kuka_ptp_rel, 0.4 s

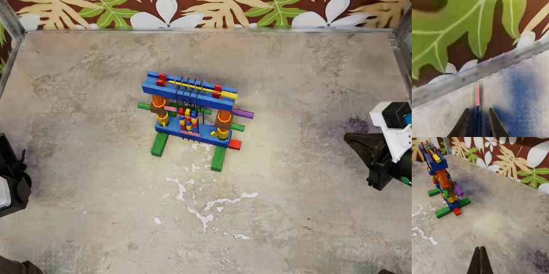R joints -23 54 32 -21 -56 -38, 277 -265 185, 69 60 -41, 66 -75 0, 0. L joints 21 103 23 37 -34 -27, 282 516 13, 37 74 -56, 90 -44 1, 22. Camera -6 -5 720, 48 1 -88, 1 -100 -1

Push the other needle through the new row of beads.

L: PTP_REL {A1 -0.03, A2 0.02, A3 0.08, A4 0.58, A5 -0.09, A6 0.01}
L: GRIP(18.3)
